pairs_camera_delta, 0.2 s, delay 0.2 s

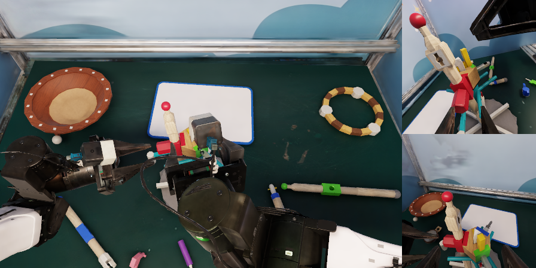R -8 19 483, -27 -66 70, 96 -22 16, 69. L -106 41 558, 96 -23 15, 26 93 -25, 33. Camera 703, 1 -54 -84

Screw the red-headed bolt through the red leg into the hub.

R: position x=+0 y=+0 z=+0 grip=+1 | L: position x=+0 y=+1 z=+3 rotation rx=-1.5 ry=-0.2 rz=+0.0 grip=-1
